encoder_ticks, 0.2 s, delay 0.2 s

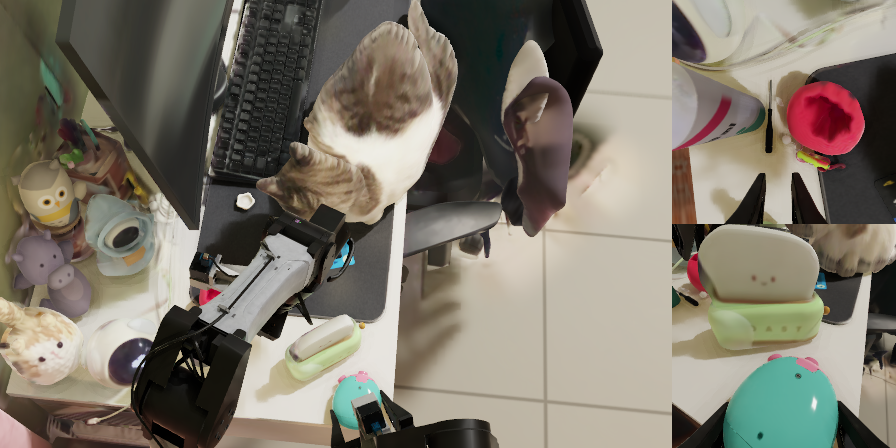R joints 85 112 4 63 63 41, 168 -39 15, 92 24 -32, 26 -97 1, 74. L joints -34 115 85 -74 -26 -103, 307 114 76, 7 48 -87, 92 -37 -14, 21. Camera -115 27 1219, 43 -5 -90, -11 -99 0
3017,3323,2092,2767,2765,2509,74,1664,3359,3013,1211,1752,871,21

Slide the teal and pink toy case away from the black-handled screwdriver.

3016,3336,2086,2797,2766,2499,70,1663,3374,2978,1226,1733,868,20
